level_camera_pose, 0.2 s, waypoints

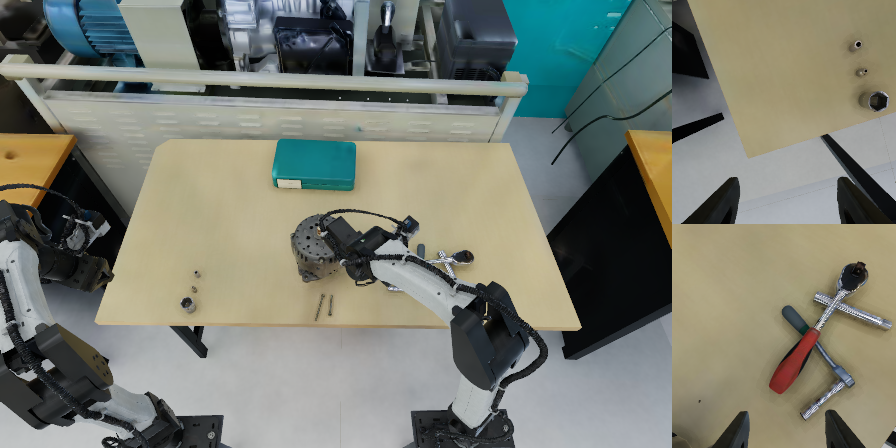R 144 803 449, 48 71 52, 69 6 -72, 47. L -492 753 378, 11 94 32, 95 0 -32, 60. Camera 948, 1 83 56, 100 -1 0
R536701362548571552569506428047 L377688344511594532595500468060

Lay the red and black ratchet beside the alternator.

R546702363561569539555499416048 L377688344511594532595499468060
